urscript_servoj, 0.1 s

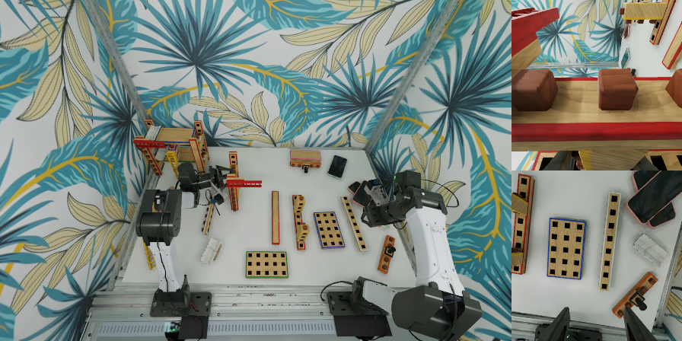R joints -17 67 70 -75 -7 -26, 232 -353 200, 30 4 -95, 17 -99 1, 53. L joints 0 114 57 58 75 91, 430 142 182, 26 -96 -1, 1 1 -100, 43. Camera -114 65 896, 62 -2 -78, -1 -100 2
servoj([-0.2927, 1.1735, 1.2137, -1.3049, -0.1292, -0.4513]) # right
rq_move(111) # right
servoj([-0.0062, 1.9958, 0.9877, 1.0137, 1.3022, 1.5896]) # left
rq_move(139) # left

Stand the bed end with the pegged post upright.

servoj([-0.0053, 1.9961, 0.9943, 0.9997, 1.3098, 1.5898]) # left
rq_move(78) # left
